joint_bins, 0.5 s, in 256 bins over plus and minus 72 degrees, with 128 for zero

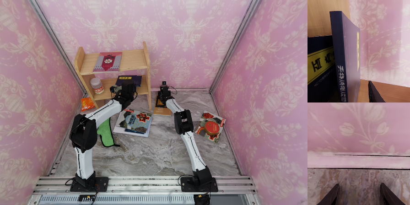R joints 17 162 139 -9 13 7, 702 -140 23, 85 0 -53, 2 -100 3, 59. L joints -27 116 95 4 -36 -97, 567 121 263, 96 16 -24, 25 -1 97, 35. Camera -123 -57 885, 64 0 -77, 0 -100 0

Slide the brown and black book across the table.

128 128 128 128 128 128 162 126 130 145 96 131 141 124
